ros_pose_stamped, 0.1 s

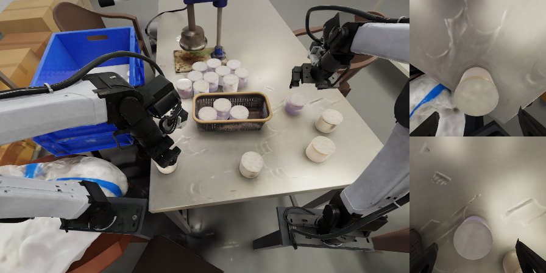R 445 -309 110, 40 -1 -92, -2 -100 0, 91. L 168 153 98, 10 -8 -99, -64 -77 0, 91. Camera -80 -1 562, 55 6 -83, 6 -100 -3
right_pose: {position: {x: 0.4447, y: -0.3092, z: 0.1105}, orientation: {x: 0.979, y: -0.010, z: 0.203, w: 0.001}}
right_gripper: {position: 0.0906}
left_pose: {position: {x: 0.1677, y: 0.1527, z: 0.0981}, orientation: {x: 0.939, y: -0.338, z: 0.060, w: 0.019}}
left_gripper: {position: 0.0913}

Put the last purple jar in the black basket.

right_pose: {position: {x: 0.4409, y: -0.3067, z: 0.0985}, orientation: {x: 0.982, y: -0.007, z: 0.190, w: -0.003}}
right_gripper: {position: 0.0918}
left_pose: {position: {x: 0.1677, y: 0.1527, z: 0.0980}, orientation: {x: 0.939, y: -0.338, z: 0.059, w: 0.019}}
left_gripper: {position: 0.0918}
